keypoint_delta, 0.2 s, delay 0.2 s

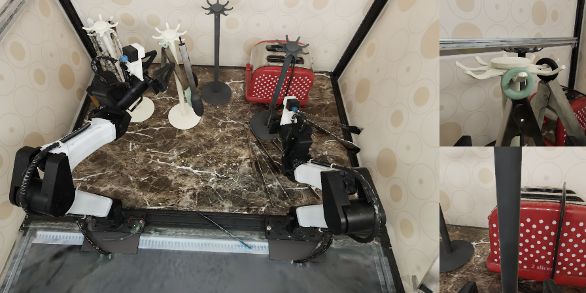R 221 675 527, -12 5 99, 99 0 12, 52. L -165 520 576, 63 -18 76, 77 1 -64, 72. Camera 862, 2 88 48, 100 -2 0

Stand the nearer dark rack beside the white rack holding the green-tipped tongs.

R494493537513490501483490498 L458501455498516511485520509
